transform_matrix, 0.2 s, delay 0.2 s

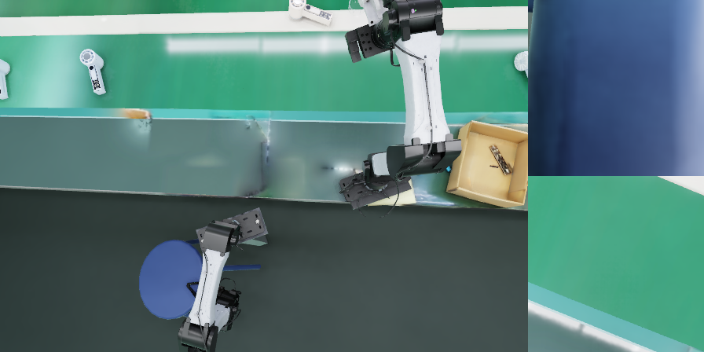R 277 -278 297, 44 0 -90, 0 -100 0, 95. L -106 488 -275, 55 79 -27, 15 22 96, 31. Camera -136 37 1037, 25 4 -97, -32 -94 -12
right matrix: 0.899 0.001 0.439 0.277 0.002 -1.000 -0.002 -0.278 0.439 0.003 -0.899 0.297; gripper: 0.095
left matrix: -0.822 0.154 0.549 -0.106 0.570 0.218 0.792 0.488 0.002 0.964 -0.267 -0.275; gripper: 0.031

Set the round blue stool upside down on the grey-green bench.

right matrix: 0.899 0.001 0.438 0.276 0.002 -1.000 -0.002 -0.278 0.438 0.003 -0.899 0.297
left matrix: -0.809 0.103 0.579 -0.120 0.586 0.219 0.780 0.499 -0.046 0.970 -0.237 -0.211; gripper: 0.000
